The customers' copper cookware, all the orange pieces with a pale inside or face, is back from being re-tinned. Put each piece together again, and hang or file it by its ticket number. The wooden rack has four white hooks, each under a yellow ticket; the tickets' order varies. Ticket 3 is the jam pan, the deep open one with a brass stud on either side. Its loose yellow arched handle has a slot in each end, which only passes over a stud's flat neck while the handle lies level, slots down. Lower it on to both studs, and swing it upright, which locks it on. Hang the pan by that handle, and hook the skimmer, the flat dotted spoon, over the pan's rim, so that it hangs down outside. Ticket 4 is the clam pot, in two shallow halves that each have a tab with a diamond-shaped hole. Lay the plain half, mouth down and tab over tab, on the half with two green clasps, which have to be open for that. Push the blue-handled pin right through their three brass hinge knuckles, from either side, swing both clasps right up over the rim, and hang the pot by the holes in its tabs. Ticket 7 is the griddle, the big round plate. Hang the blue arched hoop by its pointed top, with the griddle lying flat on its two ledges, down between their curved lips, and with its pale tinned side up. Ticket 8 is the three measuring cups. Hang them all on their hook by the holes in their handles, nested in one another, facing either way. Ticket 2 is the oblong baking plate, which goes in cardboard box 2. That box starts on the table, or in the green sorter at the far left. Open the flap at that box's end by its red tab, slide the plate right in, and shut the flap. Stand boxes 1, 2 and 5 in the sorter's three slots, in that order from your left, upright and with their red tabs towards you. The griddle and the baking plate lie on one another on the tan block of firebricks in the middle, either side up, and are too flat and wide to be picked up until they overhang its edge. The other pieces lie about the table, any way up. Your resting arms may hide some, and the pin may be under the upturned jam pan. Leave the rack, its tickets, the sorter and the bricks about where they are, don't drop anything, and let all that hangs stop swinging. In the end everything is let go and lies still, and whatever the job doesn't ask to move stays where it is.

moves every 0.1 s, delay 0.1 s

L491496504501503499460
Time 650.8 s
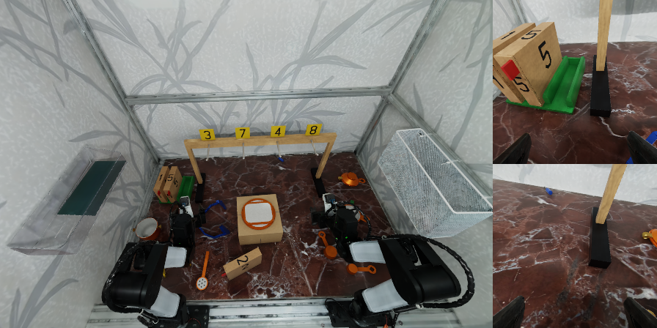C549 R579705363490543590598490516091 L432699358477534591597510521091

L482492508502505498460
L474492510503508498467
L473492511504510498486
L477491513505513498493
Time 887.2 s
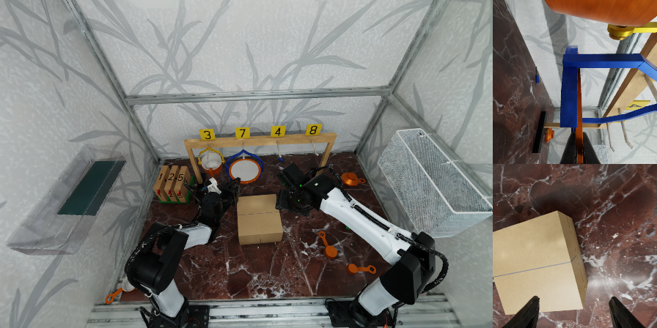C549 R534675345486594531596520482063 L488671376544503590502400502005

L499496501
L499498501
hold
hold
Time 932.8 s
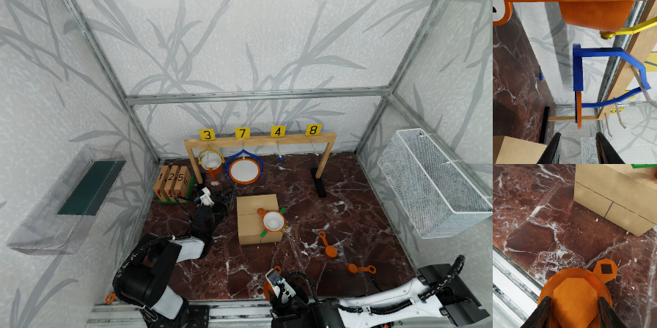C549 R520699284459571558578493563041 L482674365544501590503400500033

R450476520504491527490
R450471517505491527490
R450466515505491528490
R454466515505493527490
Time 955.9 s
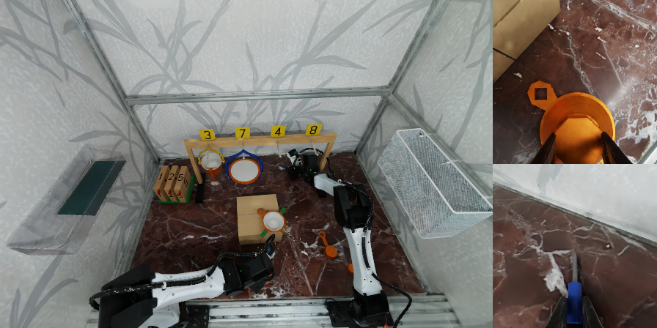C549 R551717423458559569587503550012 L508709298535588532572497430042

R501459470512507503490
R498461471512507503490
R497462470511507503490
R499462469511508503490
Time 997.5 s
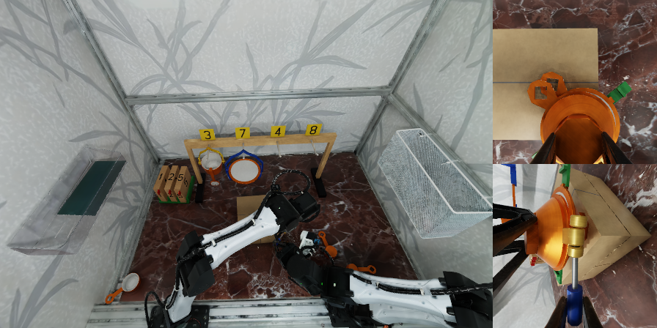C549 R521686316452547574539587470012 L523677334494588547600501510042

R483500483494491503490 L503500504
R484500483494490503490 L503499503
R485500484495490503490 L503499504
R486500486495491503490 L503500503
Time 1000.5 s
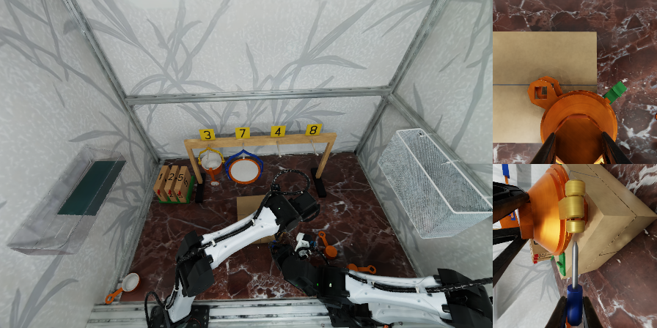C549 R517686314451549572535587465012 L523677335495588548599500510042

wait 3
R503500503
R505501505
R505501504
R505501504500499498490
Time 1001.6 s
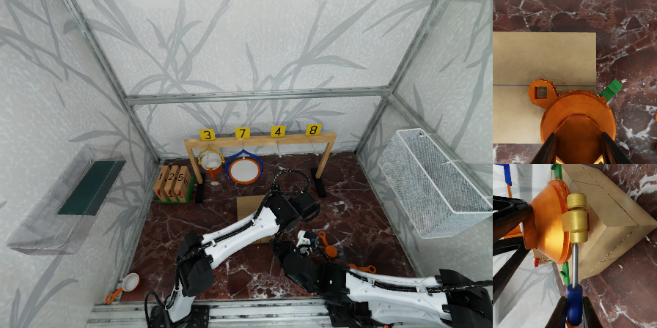C549 R518685317451548573533587464012 L524677335495587548599500510042

R506504500500497497490
R504506498499497497490 L500500498
R504506497499497497490 L500500498
R504507497499497497490
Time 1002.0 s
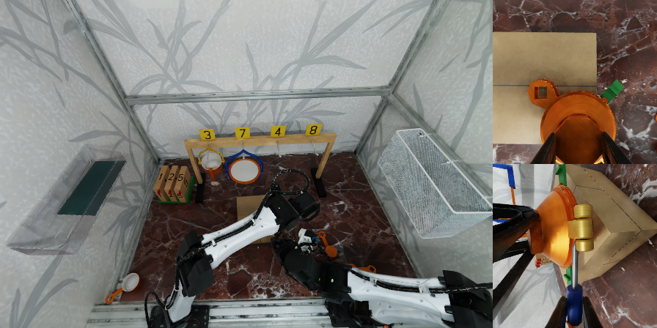C549 R519684318451548573533587465012 L523677335495587548599500511042

R504506497499497497490
R504506497499498497490
R503506497499498498490
R503506498
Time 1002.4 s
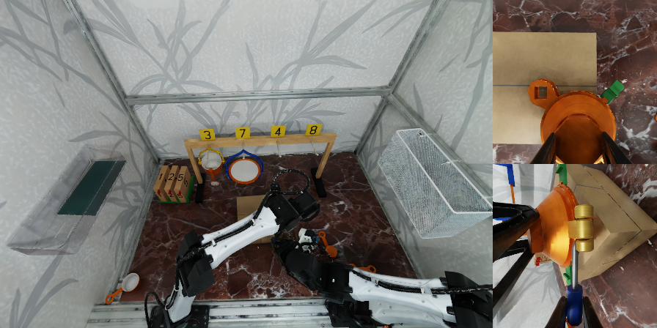C549 R519684317450548572535587466012 L523677335495587548599500511042

R503506499
R503506499
R502506499
R502505499
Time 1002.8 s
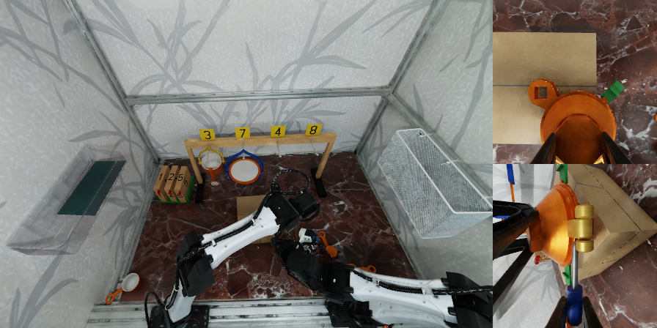C549 R519684317449548571535587466012 L524677335495587548599500510042

R502505499
R502505499
R502505499
R502505499
R502504500
R502503500
R502504500
R501503500
R501502500
R501502500
R501503500
R501502500
R501502500
R501502500
R501502500
R501502500
R501502500
R497503496
R494503492
R495503493
R494503491
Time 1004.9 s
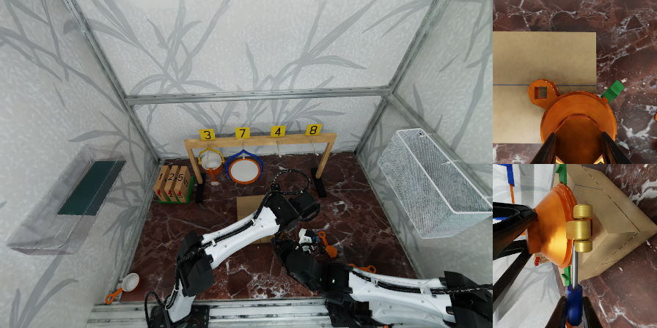C549 R519685317451548573535587466012 L524677335495588548599500510042

R492503488
R490503487498498499490
R489503486497497499490
R488503486497497499490
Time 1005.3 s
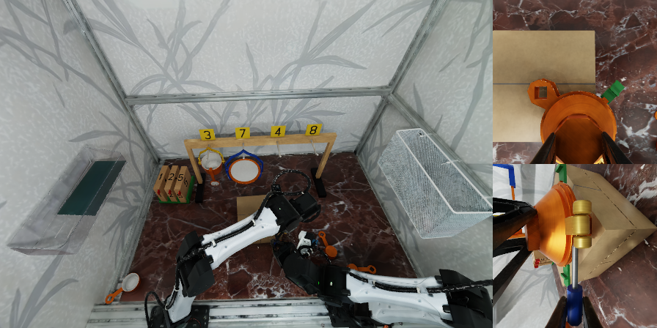C549 R519687315453550573537586465012 L524677335495588548600500510042

R487498489499498501490
R483482495502498508490
R482474500504498511490
R482470503505499512490
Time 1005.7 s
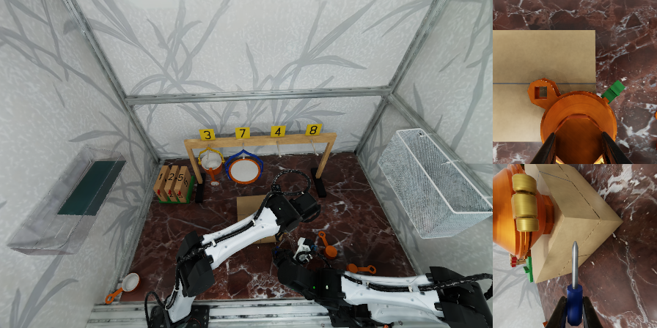C549 R520694311458558569545580460012 L524677335495588548600500510042

R482470503505499512490
R482470503505499512490
R481470503506498512490
R481470503506498512490
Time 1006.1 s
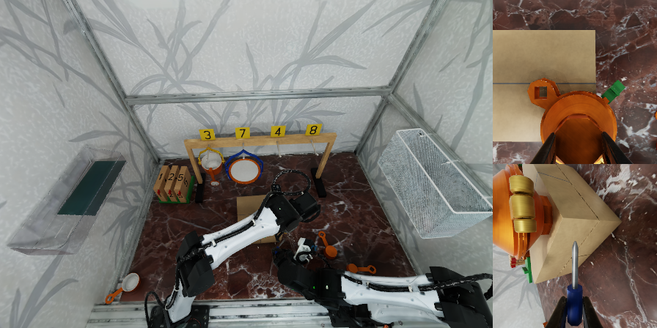C549 R520694311457558569544580460012 L524677335495588548600500510042

R483472503505499511490
R487476504504499508490
R493484503503500505490
R497493502502500502490
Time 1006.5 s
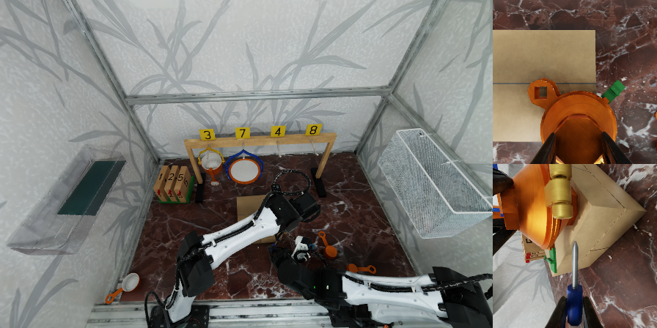C549 R516687312451551571537585464012 L524677335495588548600500510042

hold
R501502500
R501503500
R501504499
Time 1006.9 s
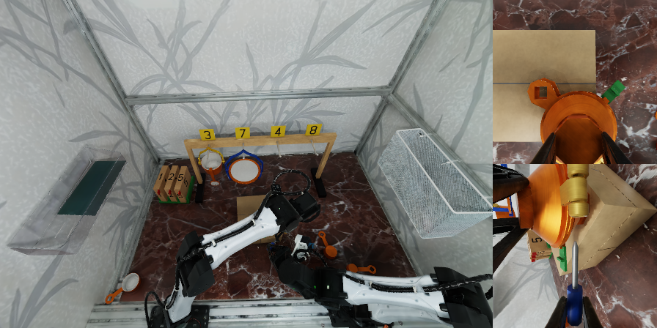C549 R515686312451550572536586465012 L524677335495588548599500510042

R501503499
R501503499
R501503499
R501503499
R501503500
R501503500
R504503501
R506502503500499499490
R509502505
R510501505500497499490
R509500505500496500490
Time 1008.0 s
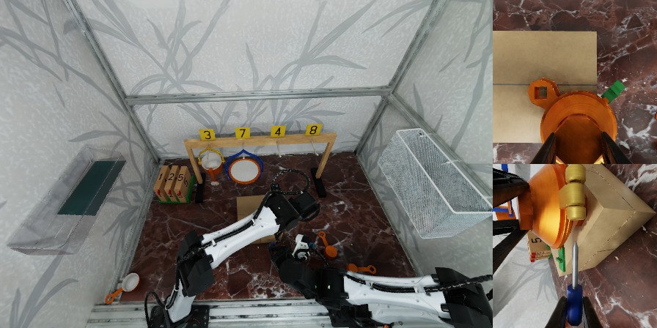C549 R517686313451550572537586465012 L523677335495588548599500510042

R506501503499496500490
R502501500499496500490
R499502499499497500490
R500502499
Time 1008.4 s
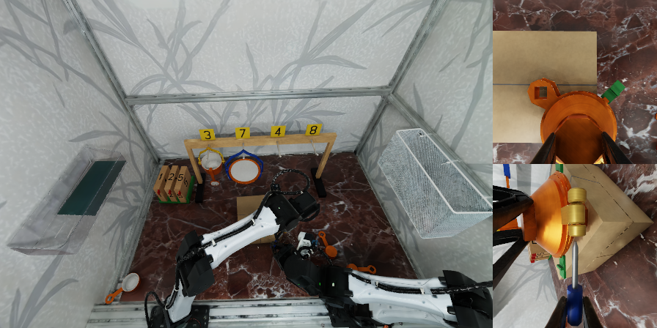C549 R518685314450550571538586466012 L523677335495588548599500510042

hold
hold
hold
hold
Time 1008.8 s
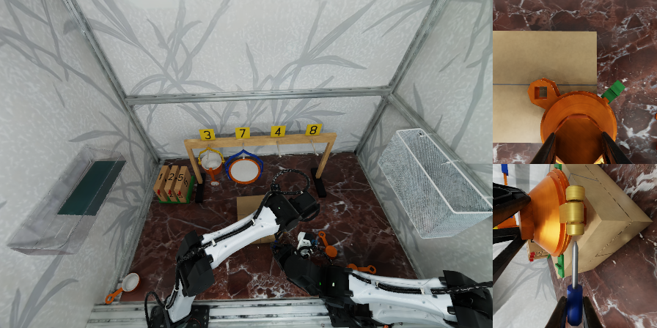C549 R519686314450551570539586466012 L523677335495588548599500510042

hold
hold
hold
hold
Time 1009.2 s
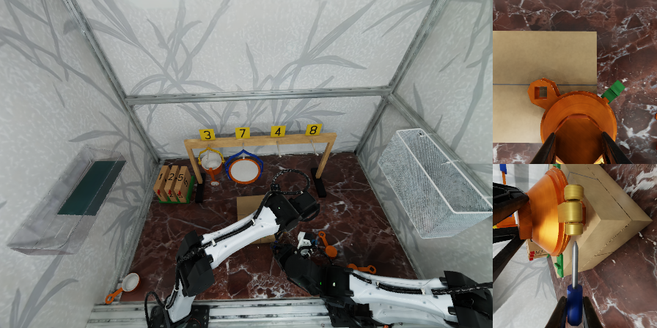C549 R518686313449551570539586466012 L523677335495588548599500510042

hold
R496500496
R493501493500499500490
R492502491
R493502494
R498501500
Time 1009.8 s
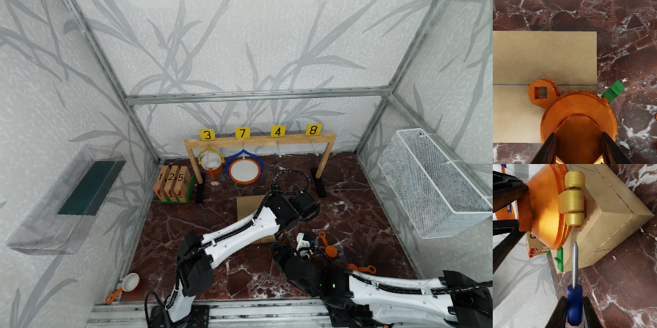C549 R517686311447551568540586467012 L523677335495588548599500510042

R502499505
R504499507
R505499508
R505499507
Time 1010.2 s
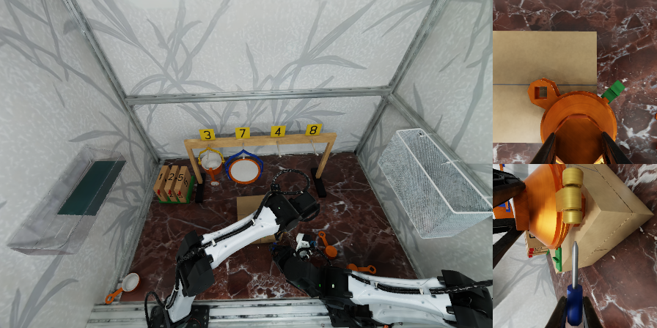C549 R518687313449551569539586466012 L523677335495588548599500510042

R503499503
hold
hold
hold
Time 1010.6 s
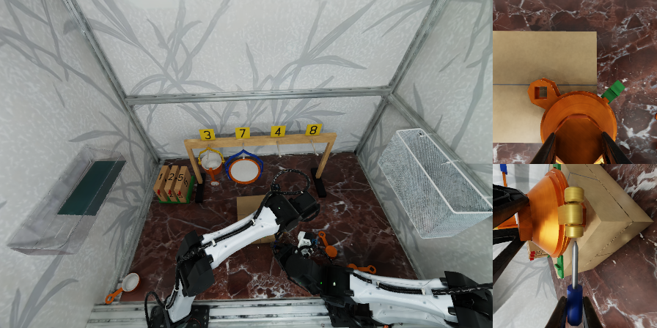C549 R519686314449550569539586466012 L523677335495588548599500510042

hold
R501501502
R503500504
R504500505
R504499505
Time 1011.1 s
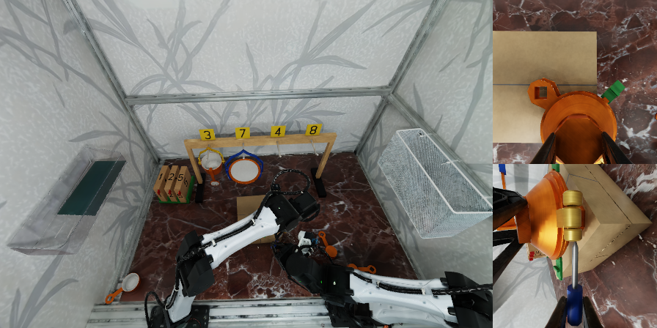C549 R519686315449551569539586466012 L523677335495588548599500510042

R504499505
R506499506
R505499505
R504499504
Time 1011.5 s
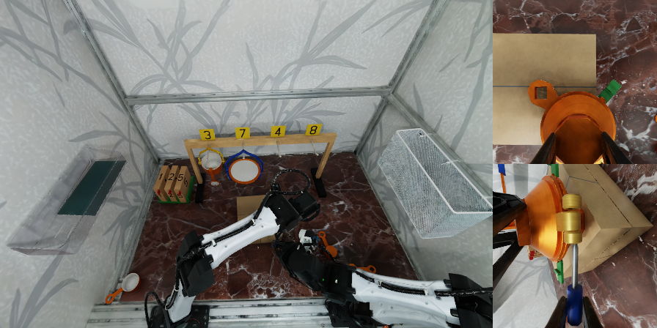C549 R520686315447551568539586466012 L524676336495587549599500511042

R504499504 L500501498
R504499504 L500501498
R504499504 L500501498
R504499504 L500501498
R504499504 L500500498
R503499504 L500501498
R503499504 L500501498
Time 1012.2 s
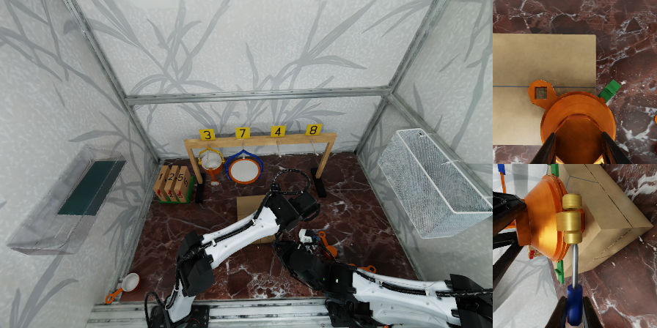C549 R520686315447551568539586466012 L524676336495587549599499511042

R503500504 L500501498
R503500503 L500501498
R502500503 L499501498
R502500502 L499501497
R502500502 L499501498
R502500502 L499501498
R502500502 L498501498
R502500502 L499500498
R502500502 L498500498
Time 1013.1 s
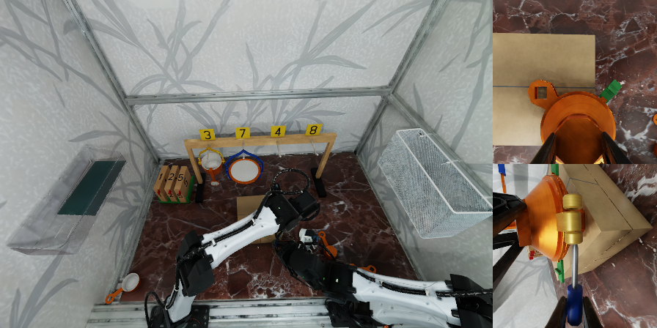C549 R520686316447551568539586466012 L524677336496587549599499511042

R502500502 L498500498
R502500502 L498500499
R502500502 L498500499
R498500498 L498500498
R495500495 L498500498
R495500495 L498500499
R493499492 L498500499
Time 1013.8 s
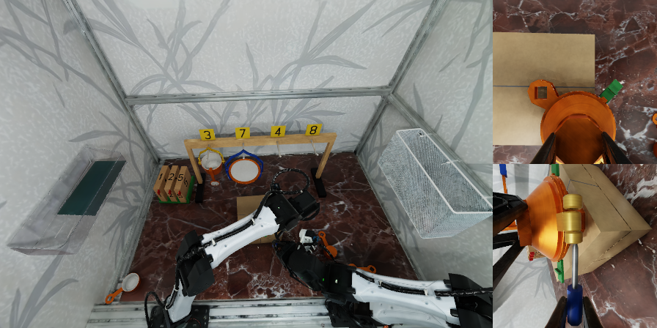C549 R520686316449550570540586467012 L524677336496587548599498511042

R491499491
R490499490
R488499489498498502490
R486498487497498502490
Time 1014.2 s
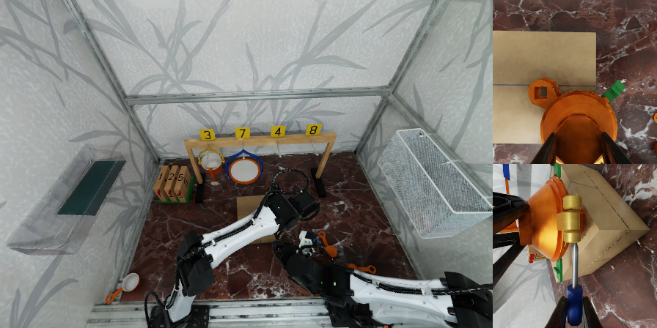C549 R520687315451549572540586468012 L524677335496588548599499511042

R485498486497497502490
R486499487496496502490
R485501486495494502490 L502499503
R485501486495493502490 L502499504
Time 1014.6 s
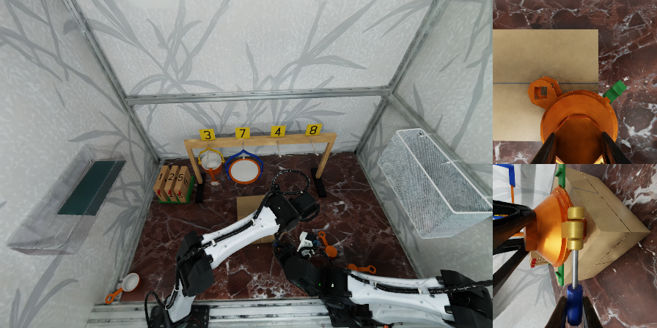C549 R520686315454548575538587468012 L523677335494588547599501510042

R485501486495493502490 L502499504
R485501486495492502490 L502499504
R485501486495492502490 L503499503
R486501487495493502490 L503500503
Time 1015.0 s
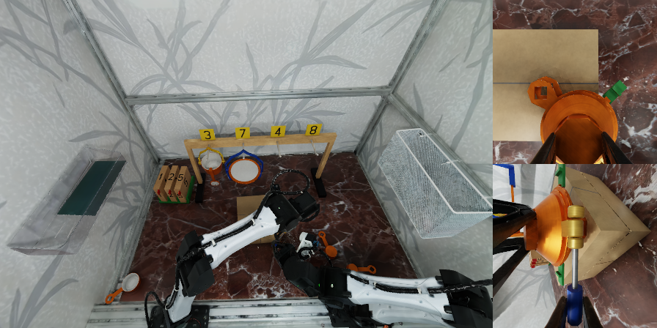C549 R519686315454548575538587468012 L523677335494588547599501510042

R488502489495493502490 L503499503
R491503491496494501490 L502499503
R495503494497495501490 L503499503
R496502496498497500490 L503499503
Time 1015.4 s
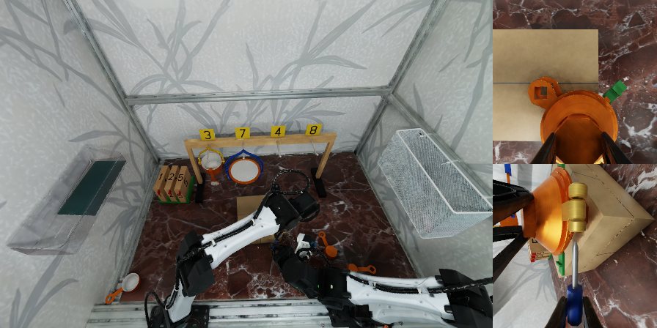C549 R517686312450550571539586467012 L523677335494588547599501510042

R498501498 L503499502
L502499503
L502499503
L502500502
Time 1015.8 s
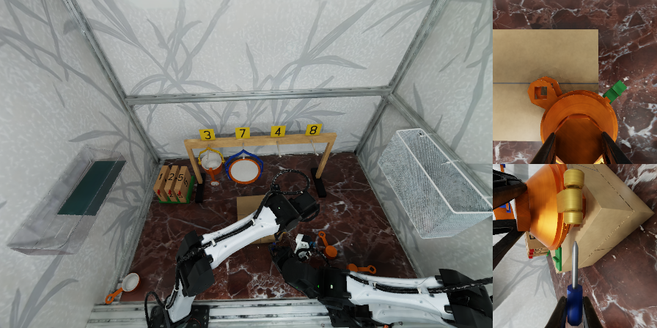C549 R517686312449551569539586466012 L523677335494588547599501510042

L502500502
L502500502
L501500502
hold
hold
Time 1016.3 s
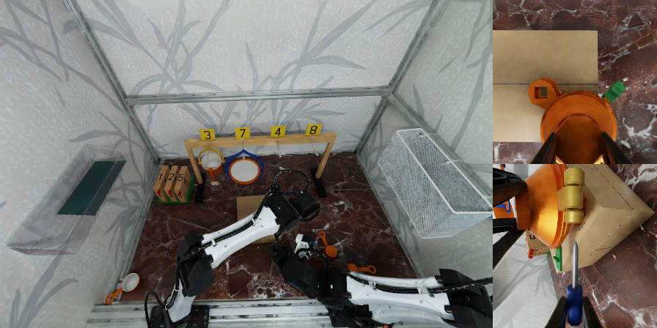C549 R517686312449551569539586466012 L523677335495588547599501510042

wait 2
R503499503501502500490
R505498505502504500490
R507498507503505500490
R508498508503506499490
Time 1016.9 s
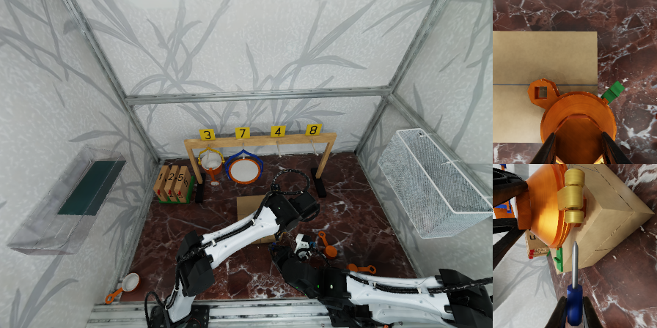C549 R517686312450550571539586467012 L523677335495588548599500510042

R507498506502505500490
R505499505501504500490
R504499504501503500490
R504500504
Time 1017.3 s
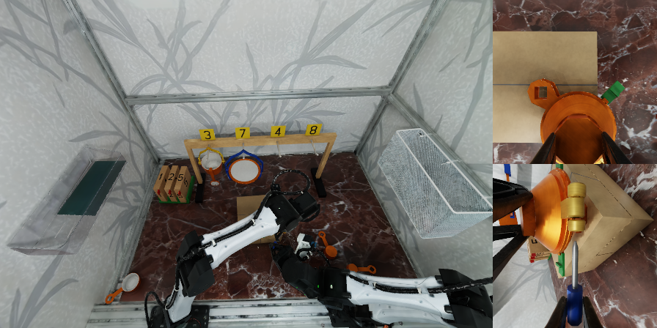C549 R518686313452549572538586467012 L523677335495588548599501510042

R504500503
R504500503
R503500503
R503500502
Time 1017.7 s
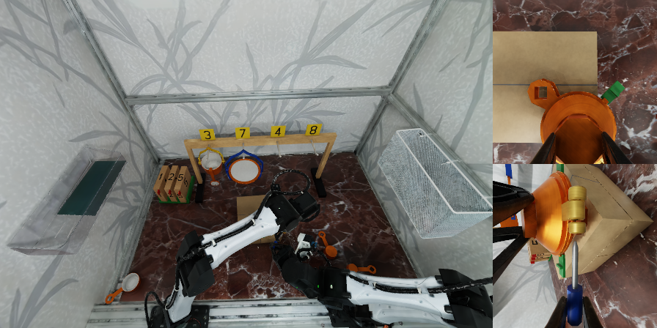C549 R518686313452549573538586467012 L523677335495588548599501510042

R502500501
hold
hold
R497501495
R495502492
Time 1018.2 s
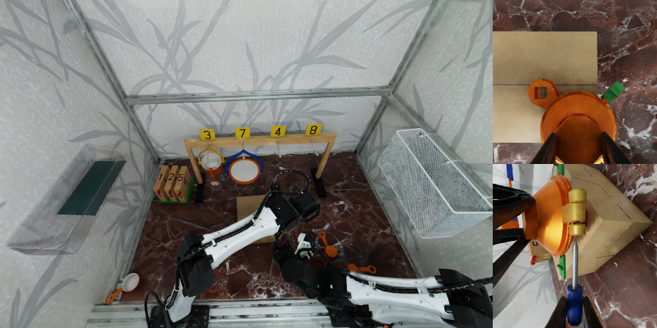C549 R518685314453549574538587467012 L523677335495588548599501510042

R493502491
R496501495
R500499501
R503498505
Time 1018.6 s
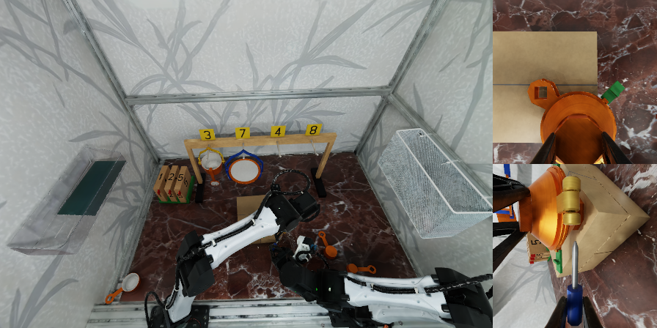C549 R517686312453549574538586467012 L523677335495588548599501510042

R505499506
R505498506
R502499502
R500501499501497500490
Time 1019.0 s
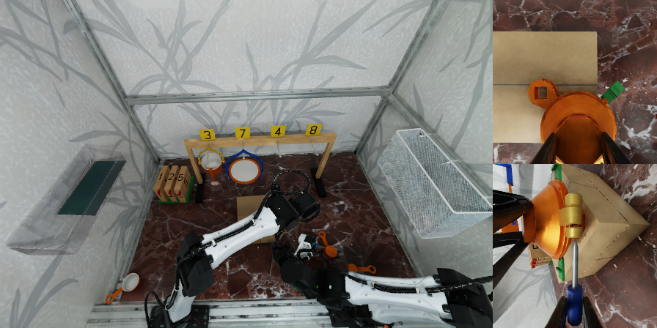C549 R519685314455548575536587466012 L523677335495588548599501510042

R499502497501496499490
R499502497500496499490
R499503497500497499490
R499503497500497500490
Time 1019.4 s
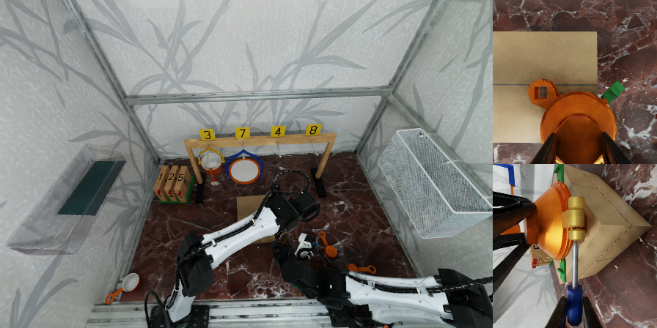C549 R519685314455548575537587467012 L523677335495588548599501510042

R499503498
R499501498
R498499499
R499498500
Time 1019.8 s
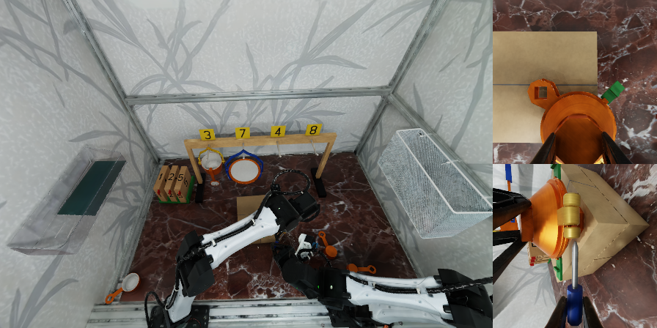C549 R519686314453548574538587467012 L523677335495588548599501510042

hold
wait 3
R502500502
R504500504
R505500505
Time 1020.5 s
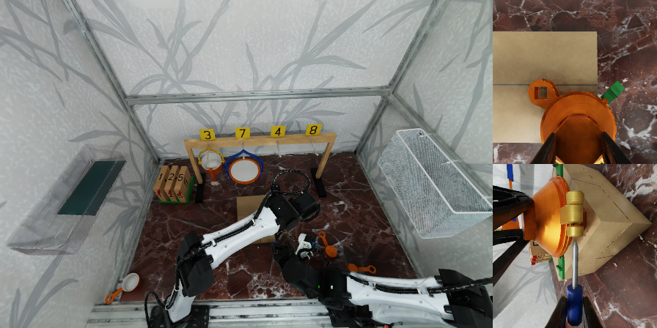C549 R519686314453548574537587467012 L523677335495588548599501510042

R505501506
R504501505
R504501505
R503500503
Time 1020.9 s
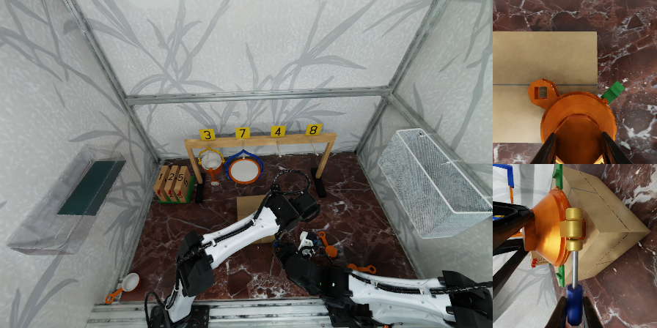C549 R521686316453548574537587467012 L523677335495588548599501510042

hold
hold
hold
hold
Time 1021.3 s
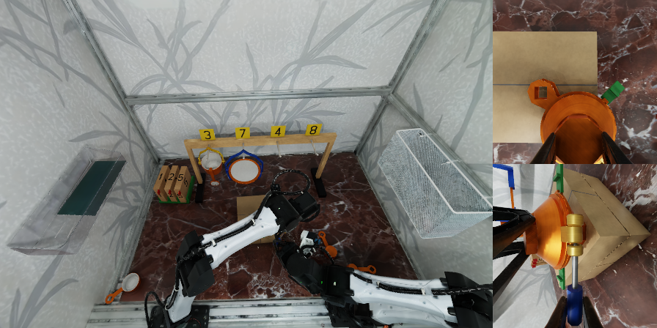C549 R521686316453548574537587467012 L523677335495588548599501510042

R502500503
R505500506
R507500508
R508500508
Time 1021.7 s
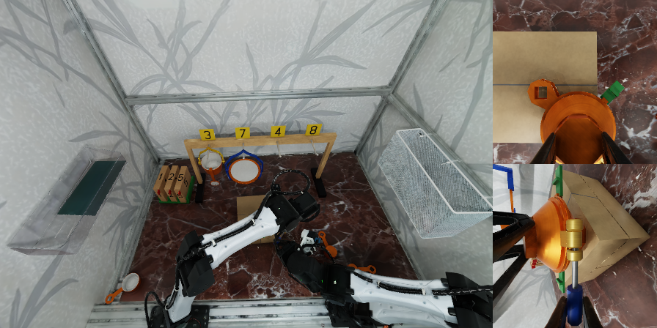C549 R522686318453548574537587467012 L523677335495588548599500510042

R506501505
R505501504
R505501505
R506501505
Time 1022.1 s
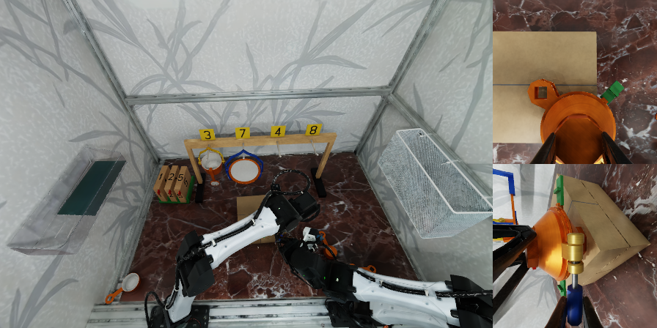C549 R524686320452548574537587467012 L524677335495588548599500510042

R506501506
R506501505
R506501505
R504501503
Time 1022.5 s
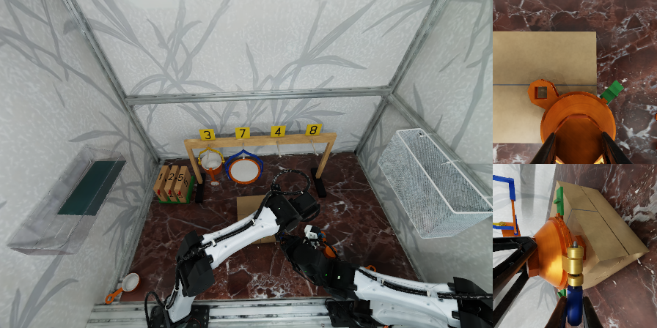C549 R525686322453548574537587467012 L524677335495588548599500510042

R502501501
hold
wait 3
R501501500500500499514
R501501500500500499514
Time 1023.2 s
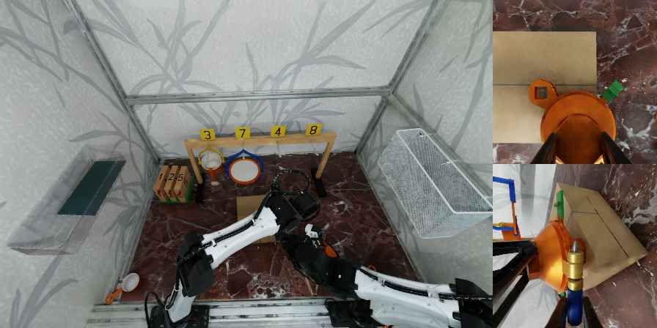C549 R526686322452548574537587467012 L524677335495588548599500510042

R501501500500500500512
hold
hold
hold
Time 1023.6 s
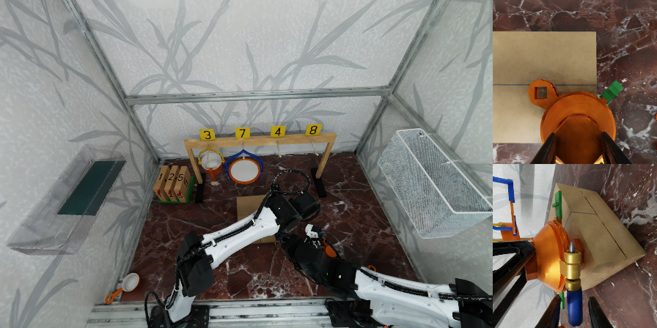C549 R526686322453548574538587467024 L524677335495588548599500510042

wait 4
R504494494 L500501500
R509491489 L500502500
R512490486 L500503500
R510497488 L500503500
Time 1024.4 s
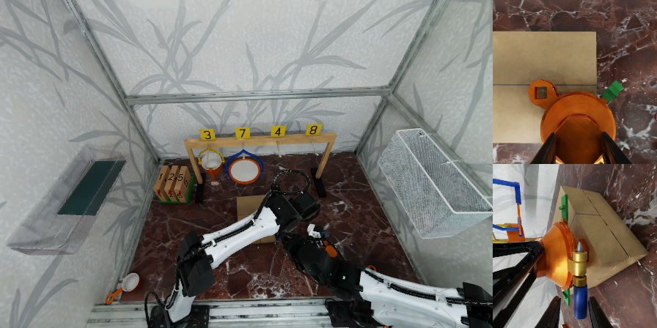C549 R528681320450545574535589469024 L524677335495588548599500510042

R509504488498501496500 L500503500
R507507489498501495500 L500503499
R507504489498501497500 L500503500
R507501490498502498500 L500503500
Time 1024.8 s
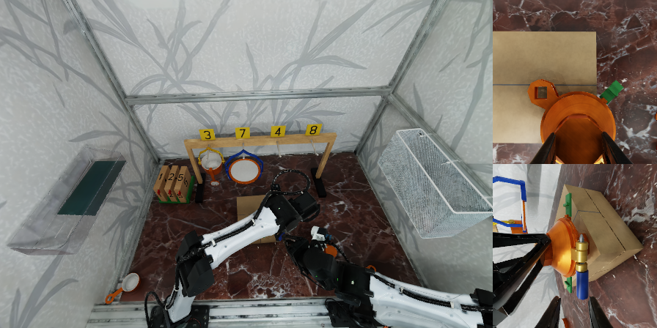C549 R529681317450546573537588470024 L524677335495587548599500510042

R507501491498503498500 L500503500
R506500491499503498500 L500503500
R505499492499503499500 L500503500
R504498495 L500503500
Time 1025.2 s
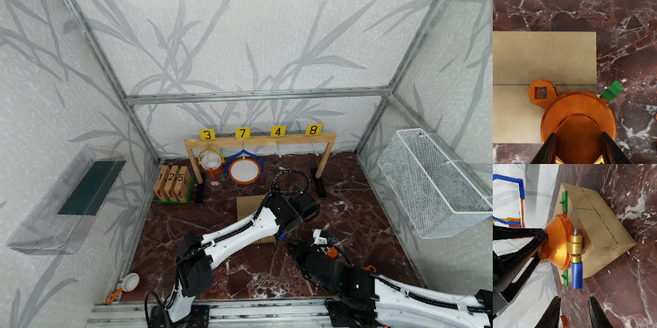C549 R531681314451548573538587469024 L523677335495587548599500510042

R503498498 L500503500
R503498500 L500503500
R502498500 L500502500
R501497500 L500503500
